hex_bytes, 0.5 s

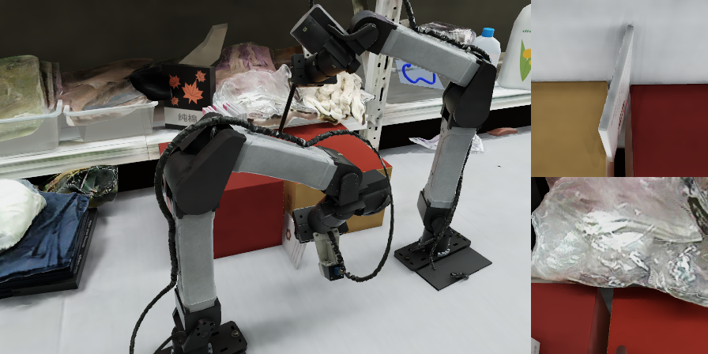R 73 303 942, -38 49 78, 92 11 38, 12. L 91 561 705, -20 79 58, -95 -1 -32, 46. Camera 687, 0 52 86, 100 0 0

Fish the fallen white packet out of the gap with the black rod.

855AA8893965759AF1FFF7AA7E686D7DD93B82D844
